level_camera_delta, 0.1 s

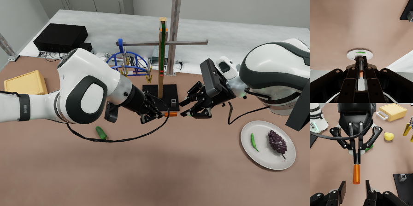R 100 501 322, -71 71 -2, -2 0 100, 40. L 13 538 320, 63 78 1, -3 0 100, 8. Camera 839, 0 82 57, 100 0 0

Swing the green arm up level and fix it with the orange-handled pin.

R494504499500500499499 L500500500500500500492
